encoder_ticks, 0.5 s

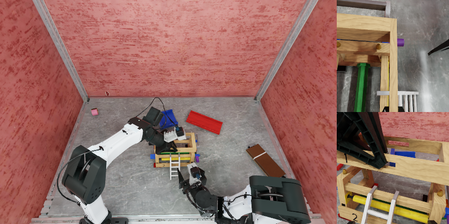R joints 77 94 15 68 57 9, 204 -37 128, 93 34 -11, 35 -94 1, 66. L joints -31 100 77 -44 41 46, 279 9 158, -9 -71 -70, -99 -1 14, 7. Camera -101 51 885, 63 -2 -77, -1 -100 1
2929,3115,2218,2817,2696,2149,66,1694,3184,2920,1549,2511,2574,7

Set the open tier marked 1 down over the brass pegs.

2929,3115,2218,2817,2696,2149,66,1699,3196,2892,1587,2514,2582,0
